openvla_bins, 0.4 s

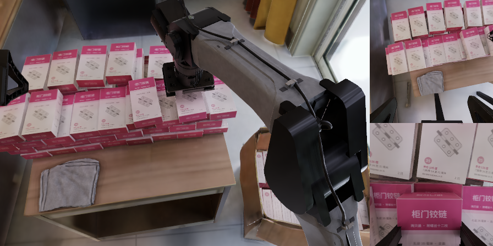R 6 -87 637, -2 20 98, 99 -16 5, 60. L -280 -54 375, 5 4 100, 100 3 -5, 92. Camera 609, -3 -52 -86

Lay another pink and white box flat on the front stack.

127 130 130 127 127 128 255 128 128 128 128 128 128 255
